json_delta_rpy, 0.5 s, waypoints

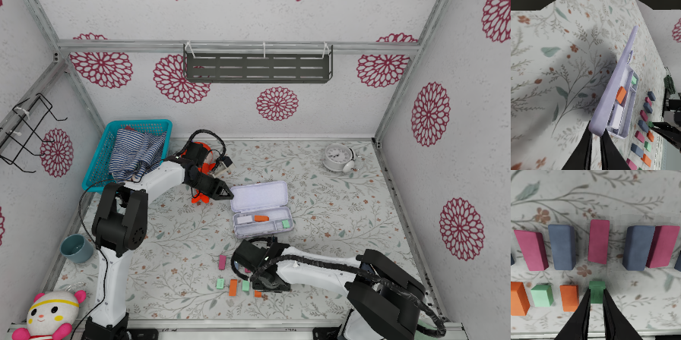R 152 -99 16, 14 -1 -99, -6 -100 1, 17. L 431 32 63, 1 -72 -69, -64 -53 55, 11. Camera -111 -50 875, 63 -1 -78, -1 -100 0

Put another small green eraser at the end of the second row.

{"right": {"position": {"x": 0.2, "y": -1.1, "z": 1.3}, "rotation": {"roll": 0.0, "pitch": -0.2, "yaw": -0.3}, "grip": 0.01}, "left": {"position": {"x": 0.1, "y": 0.1, "z": -0.1}, "rotation": {"roll": 0.0, "pitch": -0.2, "yaw": -0.2}, "grip": 0.06}}
